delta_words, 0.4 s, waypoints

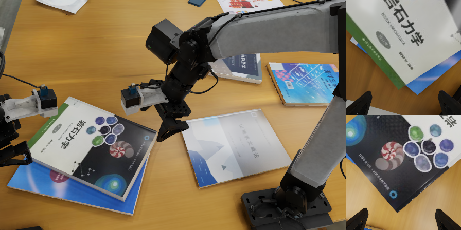R -3 480 337, -41 89 -21, -45 1 89, 95. L -277 472 260, 15 99 9, 54 -1 -84, 95. Camera 567, 8 80 60, 100 -9 0

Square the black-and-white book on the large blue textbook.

R right 4 down 1 away 1 tipaway 2 ccw 1 tipright 3 L left 6 down 10 away 1 tipaway 2 cw 4 tipright 2
